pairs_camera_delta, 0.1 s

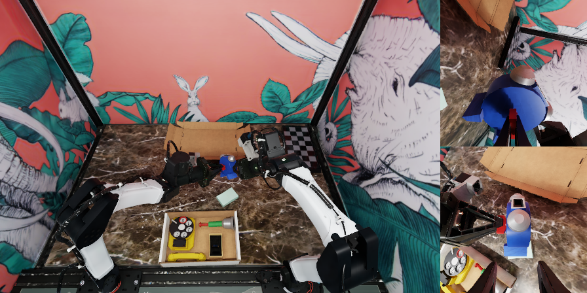R 72 75 798, -48 12 87, 85 -19 49, 42. L 0 80 854, 84 -18 51, 15 -83 -53, 7. Camera 870, 0 -64 -77

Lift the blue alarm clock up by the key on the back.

R: grip=+1 | L: position x=+0 y=-1 z=-4 rotation rx=+0.7 ry=+0.5 rz=+0.1 grip=-7
